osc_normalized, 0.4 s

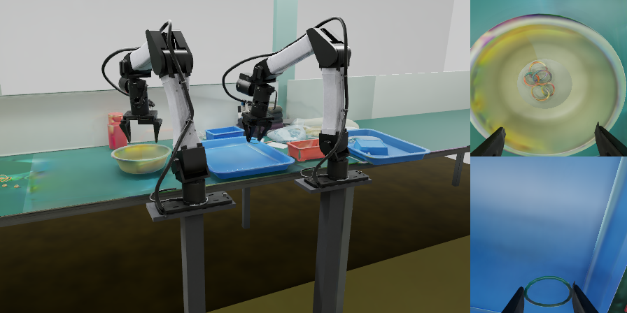R 298 -89 84, 17 9 -98, 17 -98 -6, 42. L 358 292 107, 8 -5 -100, -39 -92 1, 83. Camera -957 515 455, 88 -37 -30, -39 -92 0

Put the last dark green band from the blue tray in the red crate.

[-0.079, -0.657, -0.001, -0.101, 0.043, -0.045, 0.17, -0.006, -0.001, 0.104, -0.007, 0.042, 0.001, -1.00]
